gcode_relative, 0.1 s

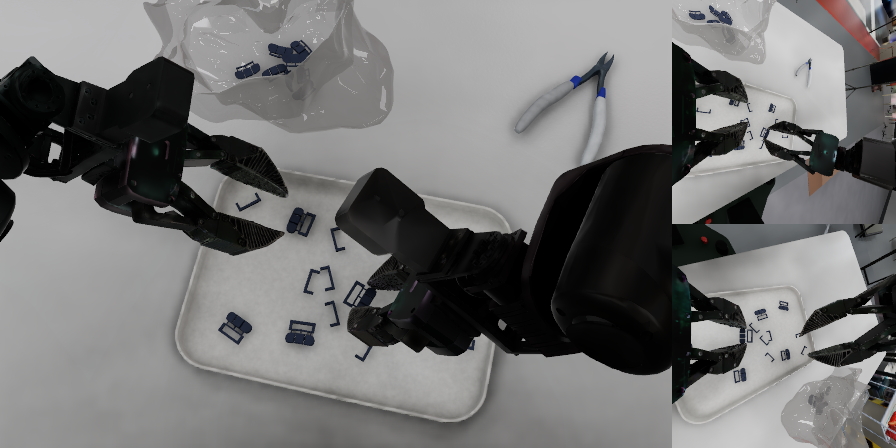R 400 27 46, 24 48 -84, 87 -50 -3, 27. L 466 112 102, -3 -70 -72, -100 5 -1, 36. Camera 152 -6 852, 37 8 -92, 3 -100 -7

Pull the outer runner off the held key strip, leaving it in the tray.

T1 G91 G1 X3.1 Y3.8 Z0.1 A0.7 B-0.6 C1.9 S16.5
T2 G91 G1 X-4.0 Y-1.8 Z-4.2 A-0.3 B0.1 C-1.6 S36.6
